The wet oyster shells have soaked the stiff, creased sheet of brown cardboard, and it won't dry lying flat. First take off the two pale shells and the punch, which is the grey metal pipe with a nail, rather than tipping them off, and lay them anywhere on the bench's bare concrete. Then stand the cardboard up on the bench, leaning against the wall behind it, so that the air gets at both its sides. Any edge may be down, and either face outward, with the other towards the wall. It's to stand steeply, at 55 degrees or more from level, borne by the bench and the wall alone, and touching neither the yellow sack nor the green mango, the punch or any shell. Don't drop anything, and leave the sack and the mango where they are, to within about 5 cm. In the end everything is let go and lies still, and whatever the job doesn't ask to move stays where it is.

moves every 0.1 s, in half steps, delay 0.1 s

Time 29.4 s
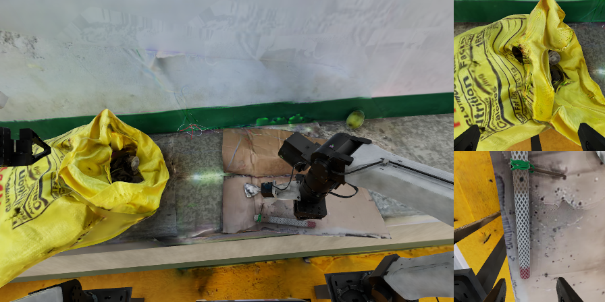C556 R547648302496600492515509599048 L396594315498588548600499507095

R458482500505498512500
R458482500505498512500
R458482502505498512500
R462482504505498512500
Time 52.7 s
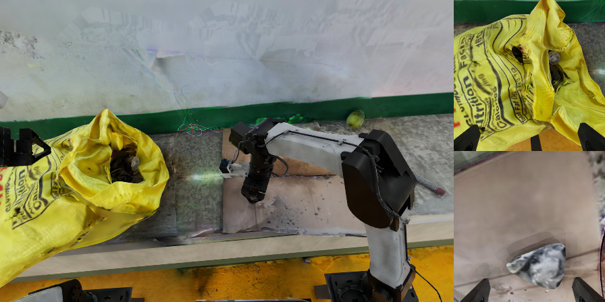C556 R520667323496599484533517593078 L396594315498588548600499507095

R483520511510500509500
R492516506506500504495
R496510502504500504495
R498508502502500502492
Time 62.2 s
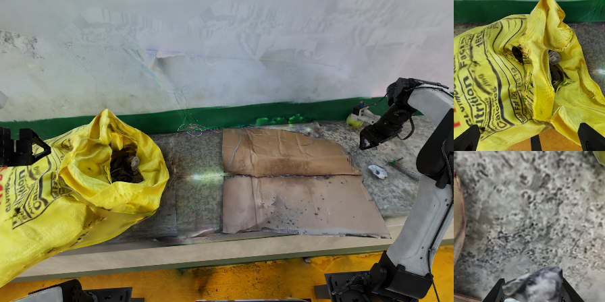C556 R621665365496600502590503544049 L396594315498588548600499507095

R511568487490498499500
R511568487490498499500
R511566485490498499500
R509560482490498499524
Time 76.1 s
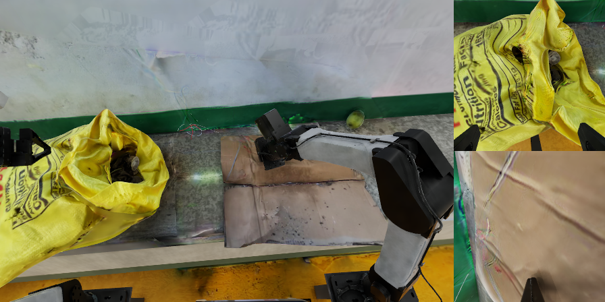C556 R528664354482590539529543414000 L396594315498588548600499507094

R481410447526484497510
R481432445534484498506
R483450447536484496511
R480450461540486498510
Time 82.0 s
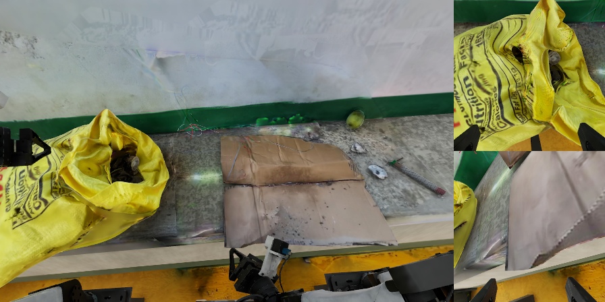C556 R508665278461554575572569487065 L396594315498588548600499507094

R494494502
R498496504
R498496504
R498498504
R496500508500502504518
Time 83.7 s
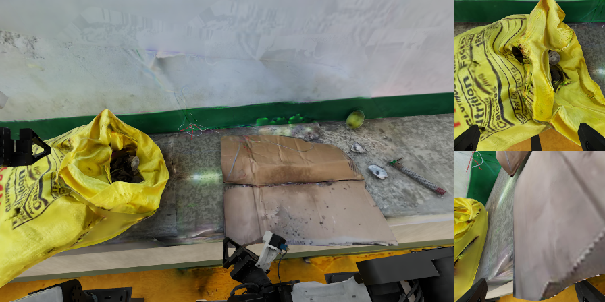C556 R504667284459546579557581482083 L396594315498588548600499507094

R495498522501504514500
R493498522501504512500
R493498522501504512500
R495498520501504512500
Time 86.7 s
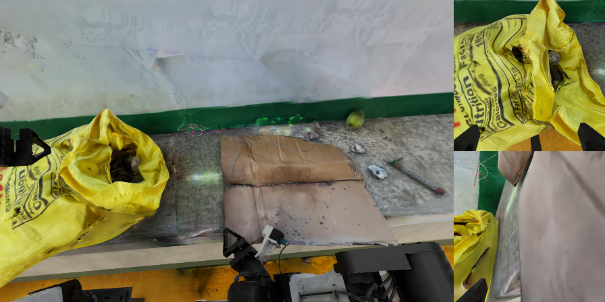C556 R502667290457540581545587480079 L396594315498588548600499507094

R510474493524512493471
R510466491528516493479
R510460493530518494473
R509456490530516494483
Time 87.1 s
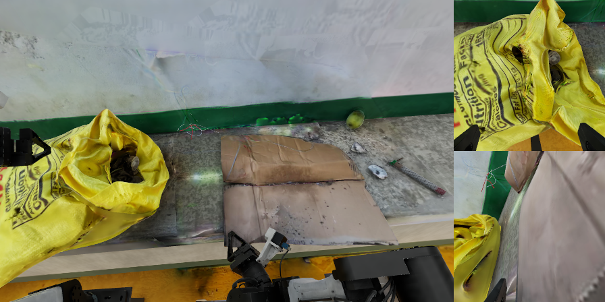C556 R504665289463534586547587487043 L396594315498588548600499507094

R511454489530516494477
R513454489530514494484
R509466488522510493475
R509480490514506493483
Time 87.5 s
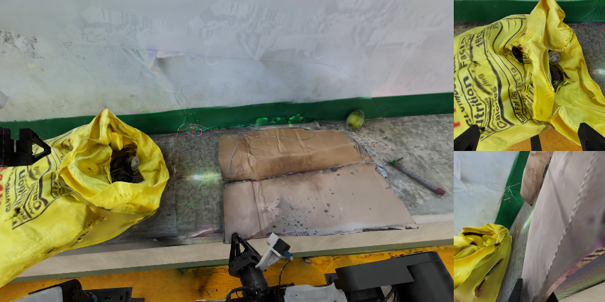C556 R505658288469522592546588495014 L396594315498588548600499507094

R506488494511504489489
R502488494506502496492
R500488494506502498492
R498486494506502498492
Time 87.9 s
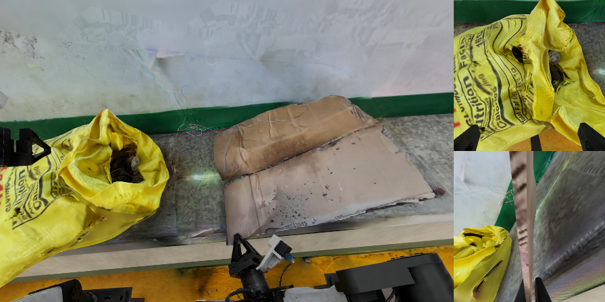C556 R506658288471521593550587496008 L396594315498588548600499507094

R500470494503502488492
R500454494497500478492
R498438494494498470492
R500430494490496467492
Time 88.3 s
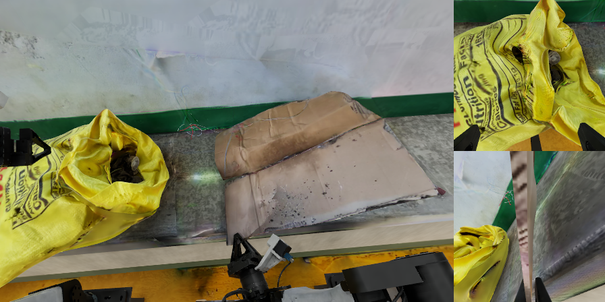C556 R505656288472523593554584496008 L396594315498588548600499507094

R506456492492496470492
R514482495495498476492
R516496497499500482492
R512494497499500490492
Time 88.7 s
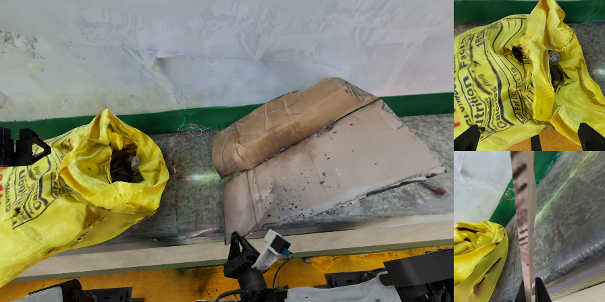C556 R505649287473529592562578493008 L396594315498588548600499507094

R504490496
R500486496
R500484496
R498484498
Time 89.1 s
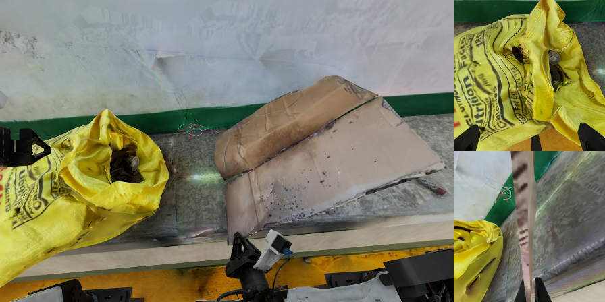C556 R506650287474531592565576493008 L396594315498588548600499507094

R498484498
R498484498
R498482498
R498482498
R498482498
R498482498
R498482498
R498482498
R498484498
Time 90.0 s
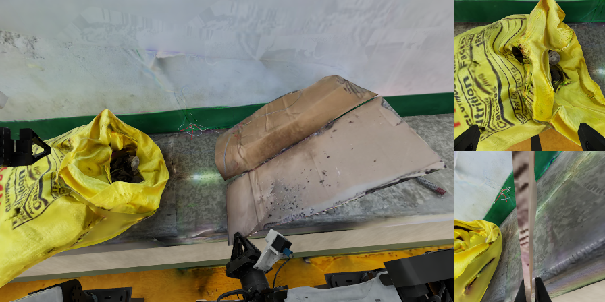C556 R506650287475531592566575493008 L396594315498588548600499507094

R498484498
R498490498
R498492498
R498494498
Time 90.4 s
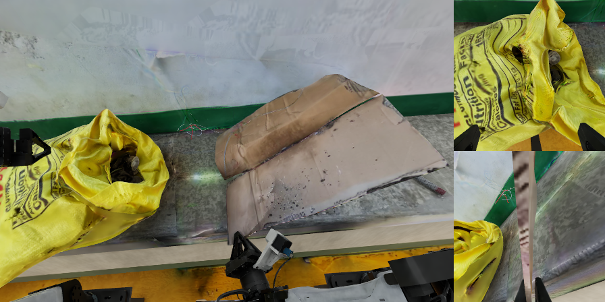C556 R506649287475531592566575493008 L396594315498588548600499507094

R498494498
R498494498
R498494498
R498494498
R476482491503496486492
R455470486506490470492
R443464483508486456492
R453478486511482442492
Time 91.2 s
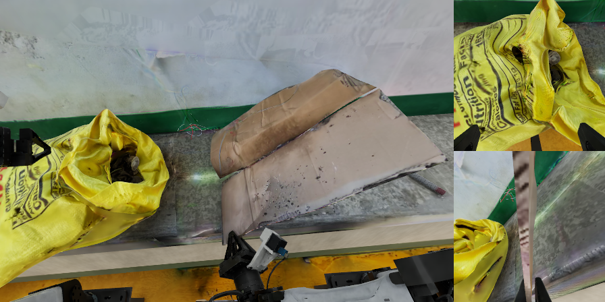C556 R501644286474531592567574494008 L396594315498588548600499507094

R469494488514478431492
R473496489514476429492
R478494493515472433492
R480490495517470437492
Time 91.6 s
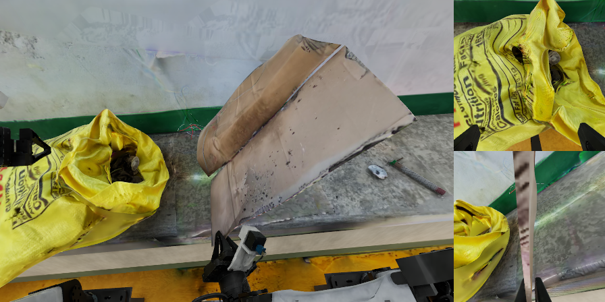C556 R494638285474533591583556504008 L396594315498588548600499507094

R490492499521466441492
R494482500521464449492
R508474508522462459492
R511466515522460467492
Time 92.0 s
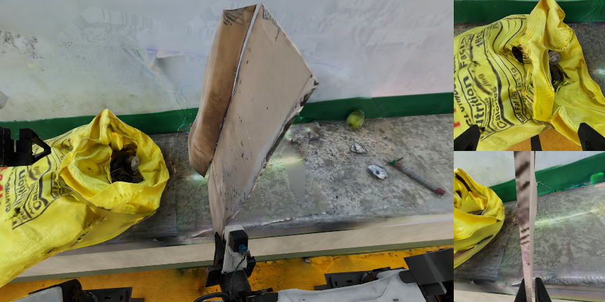C556 R494638285469533589594526523008 L396594315498588548600499507094

R529464526519458477492
R537462530519454485492
R523464521512462495492
R517460523512460503492
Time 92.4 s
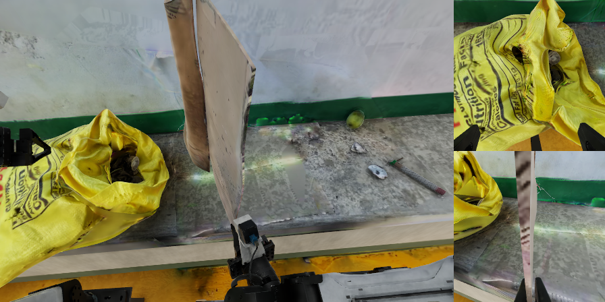C556 R505636290460532586591504541008 L396594315498588548600499507094

R517460525510458507492
R527468527510460507492
R529462529509458510492
R521458529509454512492
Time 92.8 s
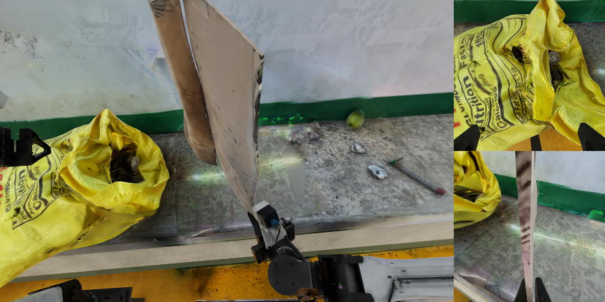C556 R515634297451532581585496553008 L396594315498588548600499507094

R505464516507460514492
R499464514507458516492
R495468514507456516492
R507472522507456516492
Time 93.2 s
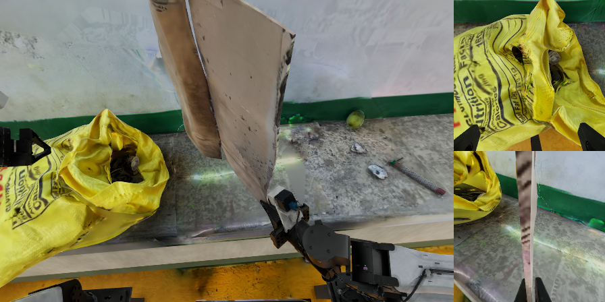C556 R522633304442532575578494563008 L396594315498588548600499507094

R509466524507456520492
R501466520507454520492
R497468516509450520492
R497470516509450520492
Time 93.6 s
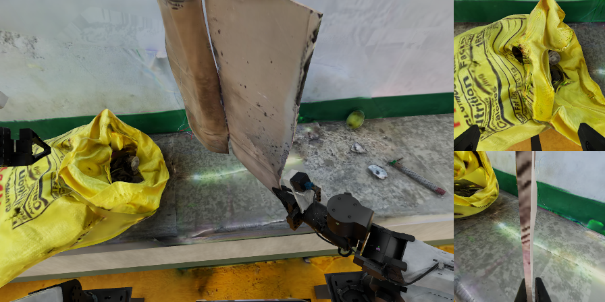C556 R531635314437534570573496568008 L396594315498588548600499507094

R497468516511450523492
R497468520513448523492
R501466524517448525492
R502462532519446525492
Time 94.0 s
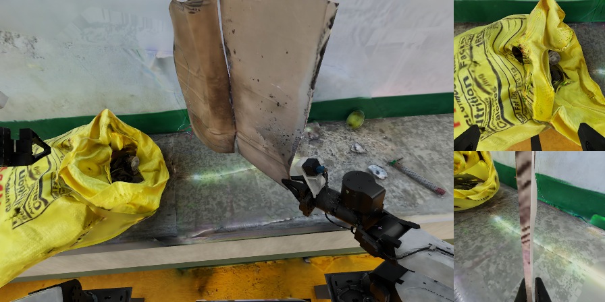C556 R539640322430537561566503575008 L396594315498588548600499507094

R504452538525446527492
R492436532531450526492
R494436534533450526492
R500448536531450522492
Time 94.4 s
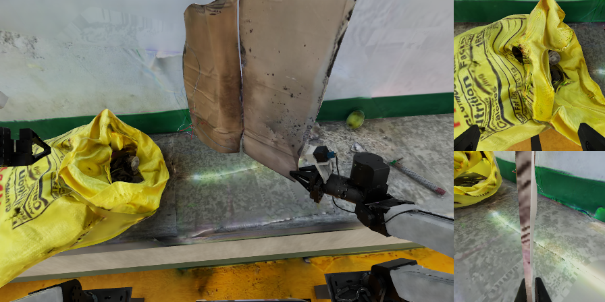C556 R545644330422536551558511581008 L396594315498588548600499507094

R512464547527450521492
R505468528523460517492
R505478520519458517492
R507488520515458515492
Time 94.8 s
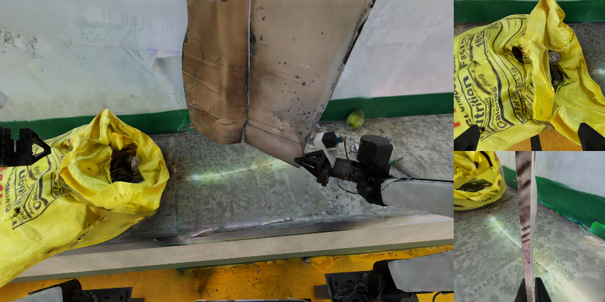C556 R550643340415529544548510587008 L396594315498588548600499507094

R516500535511456517492
R524512541505462516492
R520518533501460518492
R513520525497462520492
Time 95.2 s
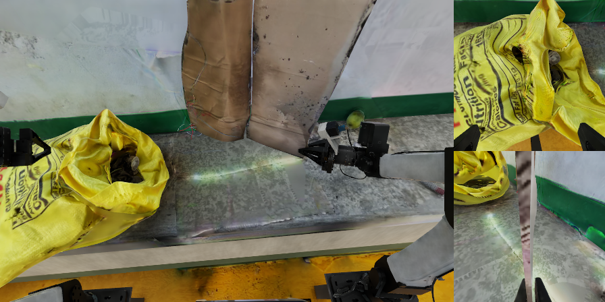C556 R556646351410528534538509592008 L396594315498588548600499507094

R509520520495464522492
R505522516489468523492
R503522518487470525492
R503526522481476527492
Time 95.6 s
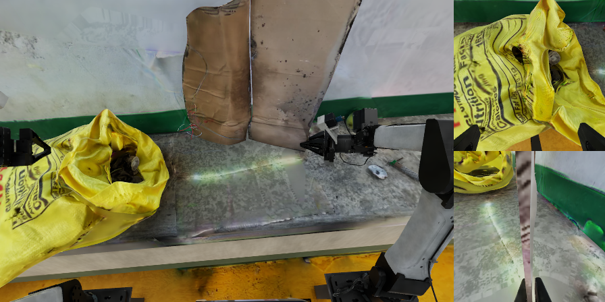C556 R560653361407531522526511596008 L396594315498588548600499507094

R503526526476480529492
R496512508478488531492
R494508506476492531492
R492506506476496531492
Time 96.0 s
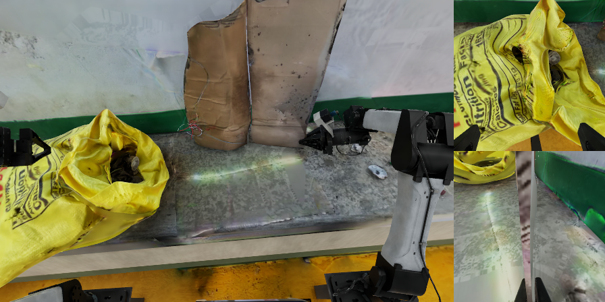C556 R562661368406532510516518597008 L396594315498588548600499507094

R493510520477498527492
R493516516477500527492
R494510506479502523492
R492512500479504519492
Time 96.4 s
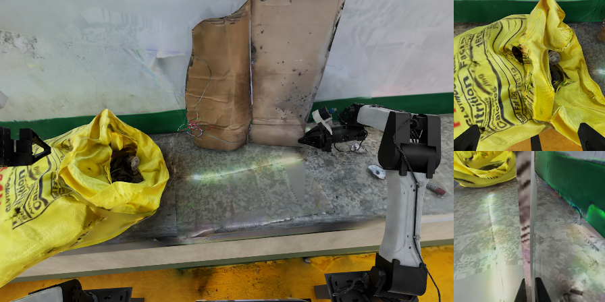C556 R563664372404529504512525596008 L396594315498588548600499507094

R490514495479506515492
R488518495479506513492
R488524497479506513492
R488530499479506511492
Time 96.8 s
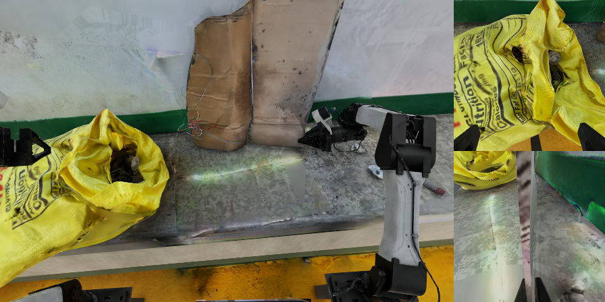C556 R563665372404528503512528595008 L396594315498588548600499507094

R490534499480504509492
R492534502482504507492
R492532502486504507492
R492528498486504507492
